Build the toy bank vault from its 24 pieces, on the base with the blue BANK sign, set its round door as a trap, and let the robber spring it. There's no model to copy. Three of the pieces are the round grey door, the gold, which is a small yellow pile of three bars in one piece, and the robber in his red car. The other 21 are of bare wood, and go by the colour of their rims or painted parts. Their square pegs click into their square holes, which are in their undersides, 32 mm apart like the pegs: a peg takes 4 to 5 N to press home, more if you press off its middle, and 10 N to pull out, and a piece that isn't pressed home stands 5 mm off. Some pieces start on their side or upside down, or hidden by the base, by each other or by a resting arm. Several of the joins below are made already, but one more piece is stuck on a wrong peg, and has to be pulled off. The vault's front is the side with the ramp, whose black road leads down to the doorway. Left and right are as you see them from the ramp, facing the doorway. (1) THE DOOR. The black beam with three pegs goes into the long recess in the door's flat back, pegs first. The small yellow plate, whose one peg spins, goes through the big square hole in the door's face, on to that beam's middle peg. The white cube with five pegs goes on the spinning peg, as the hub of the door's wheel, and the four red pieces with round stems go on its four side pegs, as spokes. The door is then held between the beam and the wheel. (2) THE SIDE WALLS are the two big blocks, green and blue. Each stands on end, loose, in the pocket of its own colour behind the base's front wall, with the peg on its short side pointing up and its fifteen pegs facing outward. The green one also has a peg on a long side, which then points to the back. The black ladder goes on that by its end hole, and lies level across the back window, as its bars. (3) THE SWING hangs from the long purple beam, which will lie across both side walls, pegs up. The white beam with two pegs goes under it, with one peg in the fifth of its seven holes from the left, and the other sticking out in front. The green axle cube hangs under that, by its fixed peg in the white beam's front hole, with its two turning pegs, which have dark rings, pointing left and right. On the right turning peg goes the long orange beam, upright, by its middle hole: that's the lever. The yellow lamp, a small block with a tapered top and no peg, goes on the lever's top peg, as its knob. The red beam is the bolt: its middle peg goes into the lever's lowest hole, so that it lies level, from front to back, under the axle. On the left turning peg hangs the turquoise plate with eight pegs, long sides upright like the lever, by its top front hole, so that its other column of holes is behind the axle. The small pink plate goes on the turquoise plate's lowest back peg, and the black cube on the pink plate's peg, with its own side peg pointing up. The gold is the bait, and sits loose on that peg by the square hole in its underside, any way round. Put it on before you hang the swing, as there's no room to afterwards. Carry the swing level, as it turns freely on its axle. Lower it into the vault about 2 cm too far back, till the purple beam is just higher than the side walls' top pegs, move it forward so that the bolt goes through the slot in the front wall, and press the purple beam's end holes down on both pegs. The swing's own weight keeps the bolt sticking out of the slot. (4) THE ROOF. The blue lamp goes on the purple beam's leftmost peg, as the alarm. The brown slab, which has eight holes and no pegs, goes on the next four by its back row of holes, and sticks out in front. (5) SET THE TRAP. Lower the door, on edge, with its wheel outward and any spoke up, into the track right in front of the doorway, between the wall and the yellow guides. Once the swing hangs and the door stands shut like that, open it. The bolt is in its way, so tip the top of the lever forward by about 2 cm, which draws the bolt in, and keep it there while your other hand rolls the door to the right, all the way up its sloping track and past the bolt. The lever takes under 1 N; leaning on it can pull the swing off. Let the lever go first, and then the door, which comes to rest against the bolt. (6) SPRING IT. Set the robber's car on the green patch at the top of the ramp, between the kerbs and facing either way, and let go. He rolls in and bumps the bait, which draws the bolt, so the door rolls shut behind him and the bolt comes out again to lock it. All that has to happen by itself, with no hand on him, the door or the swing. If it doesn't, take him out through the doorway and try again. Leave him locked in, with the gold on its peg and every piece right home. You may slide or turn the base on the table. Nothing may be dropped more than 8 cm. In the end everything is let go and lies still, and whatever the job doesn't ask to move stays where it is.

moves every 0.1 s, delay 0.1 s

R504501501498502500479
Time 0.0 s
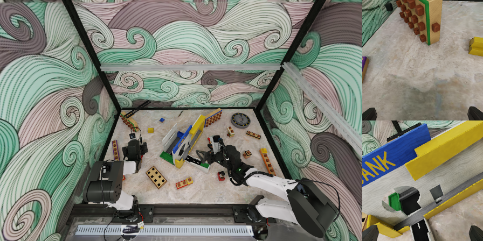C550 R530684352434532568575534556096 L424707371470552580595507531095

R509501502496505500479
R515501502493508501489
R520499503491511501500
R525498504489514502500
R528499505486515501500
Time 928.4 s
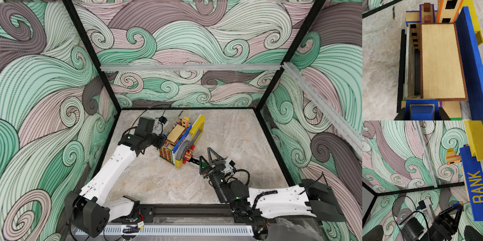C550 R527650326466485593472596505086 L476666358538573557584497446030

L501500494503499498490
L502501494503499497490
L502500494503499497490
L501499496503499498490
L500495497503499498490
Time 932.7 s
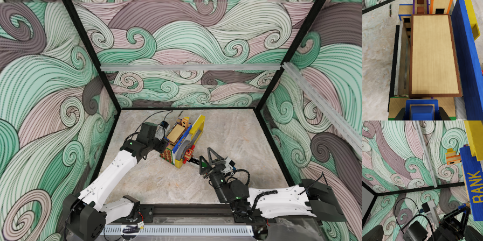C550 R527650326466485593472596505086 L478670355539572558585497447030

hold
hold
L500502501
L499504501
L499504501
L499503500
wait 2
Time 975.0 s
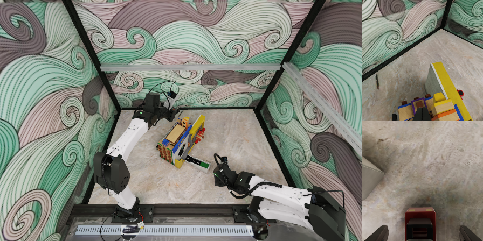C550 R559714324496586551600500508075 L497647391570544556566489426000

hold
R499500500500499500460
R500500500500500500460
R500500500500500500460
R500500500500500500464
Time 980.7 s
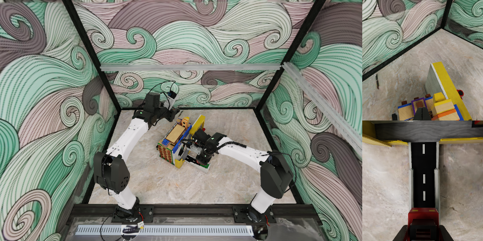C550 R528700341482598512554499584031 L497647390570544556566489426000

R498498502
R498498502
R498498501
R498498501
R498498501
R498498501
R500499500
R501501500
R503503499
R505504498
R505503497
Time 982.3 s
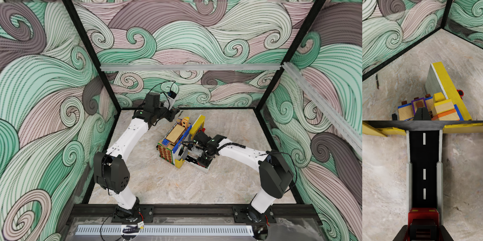C550 R530704340483598510554500584031 L497647390570544556566489426000

R499491500503500502490
R500492500
R500492500
R501493500
R501492500
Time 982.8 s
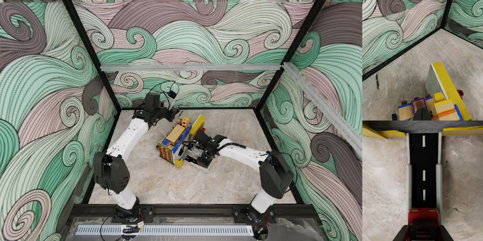C550 R530704341483598511554500584031 L497647390570544556566489426000

R501493500
R500492499
R500492499
R500492499
R501492500
R501492500
R501493500
R501496500
R501497499
R501497500
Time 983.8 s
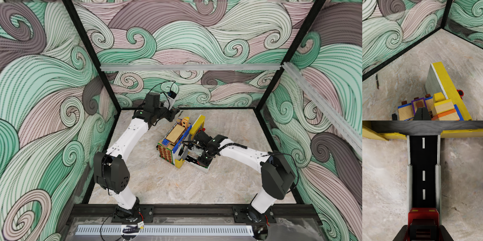C550 R530702341482598512554500584031 L497647390570544556566489426000

R501497500
R501497500
R501497500
R501497500
R501497500
R501497500
R501498500
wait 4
R502502499499500499490
R503504498499500498490
R503506497
R504507496499499497490
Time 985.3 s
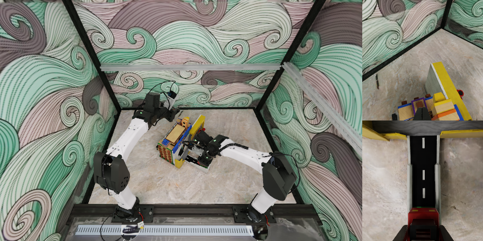C550 R530702340482598512554499584031 L497647390570544556566489426000

R504507497
R503507499
R503507499
R502507500
R501504500
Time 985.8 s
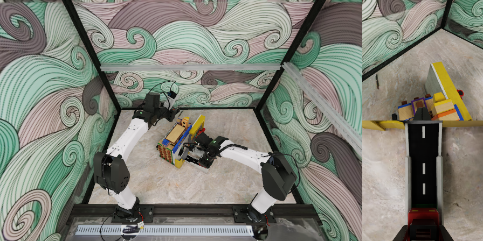C550 R532704339484598512554499584031 L497647390570544556566489426000

R500503500
R501503499
R501503499
R501503499
R501503498
R501502498
R501502498
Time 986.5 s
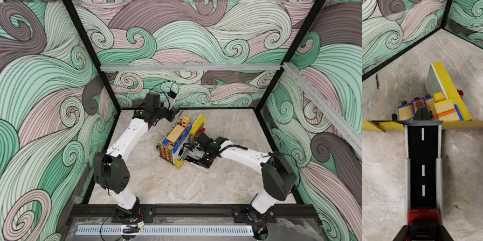C550 R532705340483598513554498584031 L497647390570544556566489426000

R501502498
R502502498
R502502498
R502502499
R501502498
R501502498
R501502498
R502502499
R502502499
R501502498
R501502498
R501502498
R502502499
R501502498
R501502498
R501502498500500501490
R502501499501500503490
R502500498503500505490
R502500498503500506490
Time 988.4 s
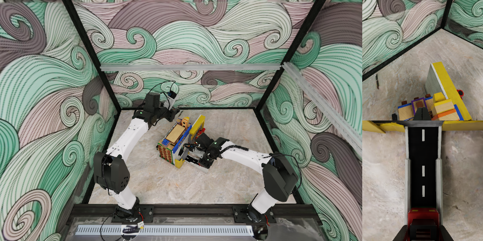C550 R532705339481597515553498585031 L497647390570544556566489426000

R500499499503500507490
R499500500503500508490
R498500501502499506490
R497501501501499504490
R497501501
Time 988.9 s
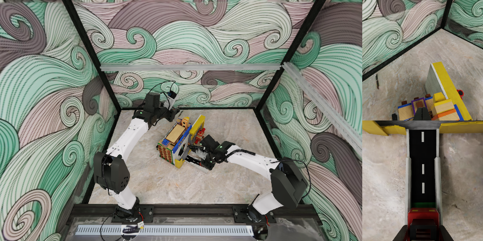C550 R533704339475595519554498584031 L497647390570544556566489426000

R497501501
R497501501
R497501501
R497501501
R497501501
R497501501
R497501501
R498501501
R498501501
R498501501
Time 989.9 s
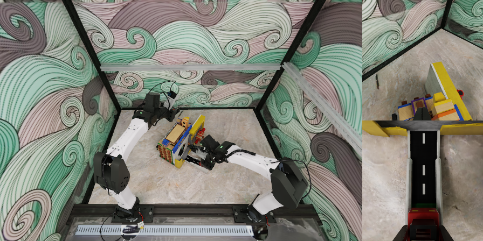C550 R533704339473595519553498585031 L497647390570544556566489426000

R498501501
R498501501
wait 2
R499501501500500500520
R499501501500500500520
R499501501500500500518
hold
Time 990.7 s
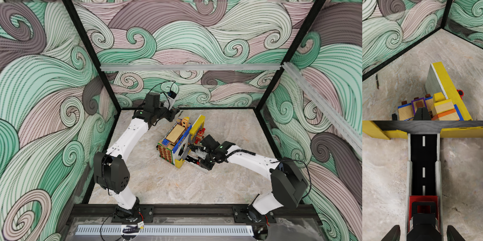C550 R532704339472594519553498585049 L497647390570544556566489426000

R501502499
R501502499
R506496496502500504511
R510491493505500509511
R518479489509500515507
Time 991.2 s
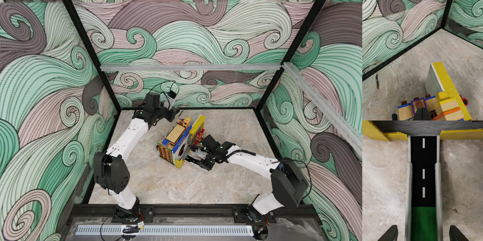C550 R533704339471593520553499585057 L497647390570544556566489426000

R519466488512500519500
R520458488514499522500
R520458486513498522500
R519464485512497520500
R517469484510496518500
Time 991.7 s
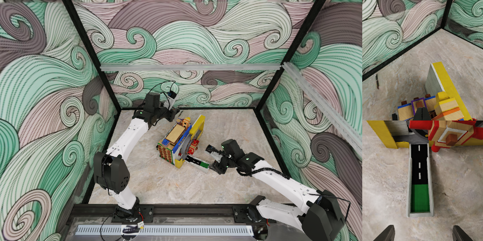C550 R543691334450579536556498583061 L497647390570544556566489426000

R511478485507496514500
R507484487505496512500
R501493490502496507500
R499499492499496504500
R498501495499497501500
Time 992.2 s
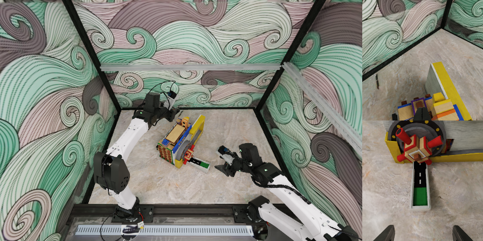C550 R548682331437565543555499583061 L497647390570544556566489426000

R499502497
R499503497
R499503497
R500503497
R500503498
R500503498
R499503497
R499503497
R500503498
R500503498
R500503498
R500503498
R500503498
R499503497
R500503497
R500503498
R500503498
R499503498
R500503497
R500503498
R500503498 L495503499498499502540
R500503497 L490506497496498504540
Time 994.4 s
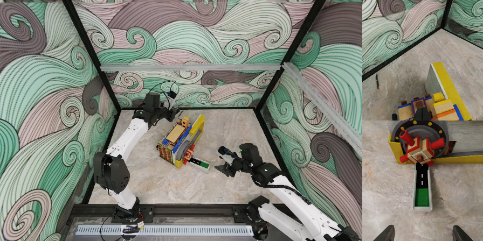C550 R548682330436564542554499584061 L497647390570545555566489426013

R499503497 L482510493493496506540
R500503498 L475512491491495508531
R500503498 L467512485489494511524
R500503498 L463513480487494513509
R500503497 L461512475485495514500
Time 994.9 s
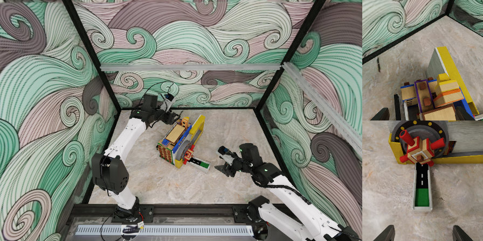C550 R548682330436564542554499584061 L490653387565556552570485430069

R500503498 L460513470484495514500
R500503498 L467512473486496513500
R500503498 L468513468485497513500
R500503497 L468512466484497513500
R500503498 L469510467485497511500
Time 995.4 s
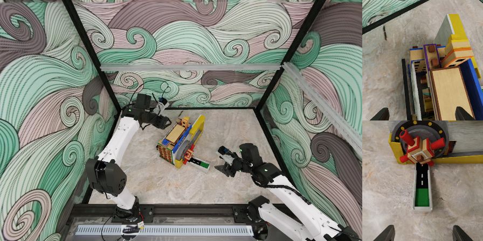C550 R548682330436564542554499584061 L478657378553572544576483437069

R500503498 L468508464485498511500
R500503498 L469508460484498511500
R500503498 L470507459484499511500
R500503498 L472509456484499511500
R500503498 L473511454484500510500
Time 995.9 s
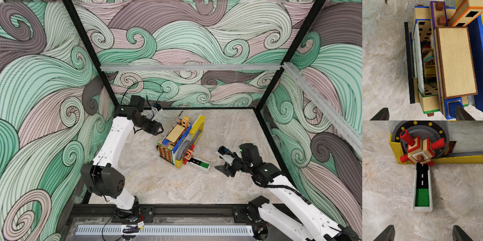C550 R548682330436564542554499584061 L467659366543585532580481443069

R500503498 L475513453484500509500
R500503498 L479523456486500508500
R500502498 L485532460487500507500
R500502498 L490529471490501505500
R500501498 L493525481494501504500
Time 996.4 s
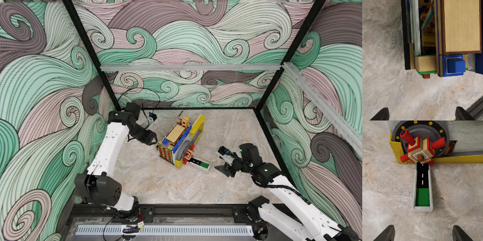C550 R548682330436564542554499584061 L460665351536591520582480446069

L495522488497501503500
L496522490
L497516494
L497513497
L498512497
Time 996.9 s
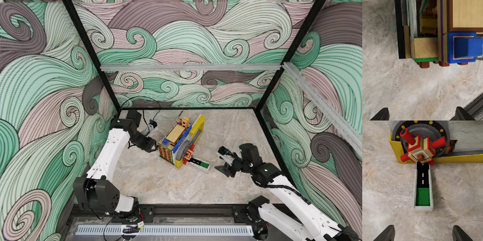C550 R548682330436565541554499584061 L459672346534593516582479447069

L498512495
L498512495
L498512495
L498512495
L498510495
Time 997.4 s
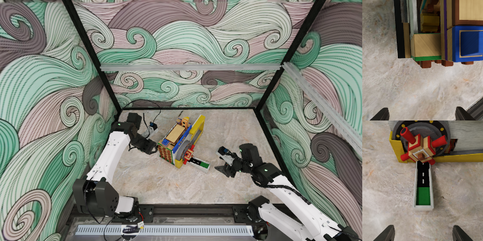C550 R548682330436565541554500584061 L459676345534592517582479447069

L498507497
L498505497
L498505497
L498505496
L498505496
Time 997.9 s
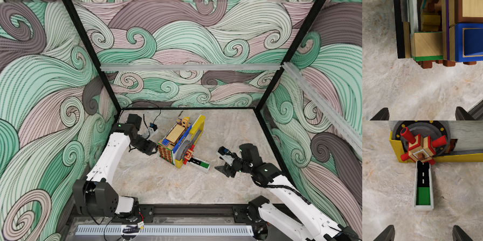C550 R548682330436565541554500584061 L459677345534592518582480446069

L498505496
L498505496
L498505496
L498505496
L498504496
L498503497
L499502497
L499502497
L500502497
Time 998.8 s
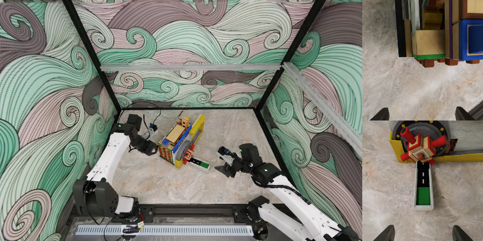C550 R548682330436565541554500584061 L459677345533593517582481447069

L500502497
L500502497
L499502497
L499502497
L500502497
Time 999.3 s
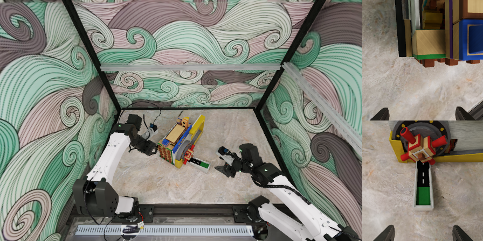C550 R548682330436565541554500584061 L459677345533593517582481447069

L500502497
L500502497
L499502497
L500501497
L500501498
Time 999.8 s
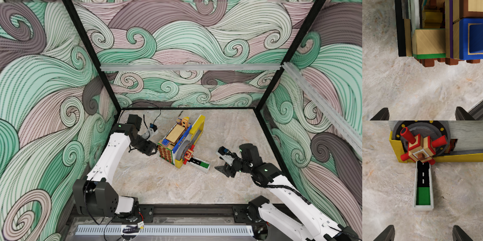C550 R548682330436565541554500584061 L459677345533593517582481447069

L500501498
L500501498
L500501498
L500501498
L500501498
L500501498
L499501498
done
